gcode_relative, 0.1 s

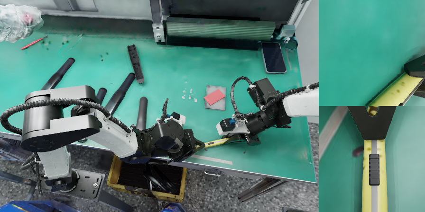R 214 -101 13, -29 65 -71, 92 40 0, 14. L 182 -24 21, 36 -74 -56, 24 -51 83, 0. Camera -83 -2 717, 48 17 -86, 19 -98 -9

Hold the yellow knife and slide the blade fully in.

T1 G91 G1 X0.0 Y0.0 Z0.0 A0.0 B0.0 C0.0 S0.0
T2 G91 G1 X-0.4 Y1.1 Z-3.3 A0.3 B0.1 C0.0 S0.0
